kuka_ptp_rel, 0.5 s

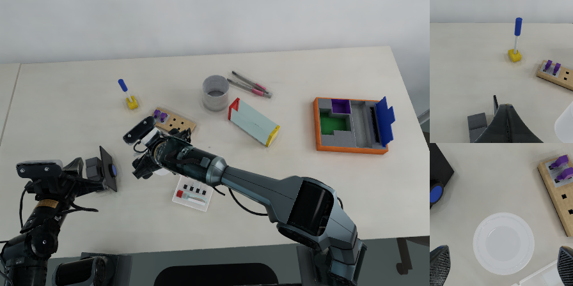R joints 61 120 -99 -12 46 26, 289 142 155, 39 35 -85, 66 -75 -1, 91. L joints 15 39 -23 -21 24 24, 238 307 234, 86 -2 -51, -3 -100 -1, 0. Camera 10 -5 860, 39 -1 -92, -5 -100 -1

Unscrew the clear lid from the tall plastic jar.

R: PTP_REL {A1 -0.35, A2 2.69, A3 0.08, A4 -0.39, A5 -2.73, A6 0.25}
R: GRIP(91.7)
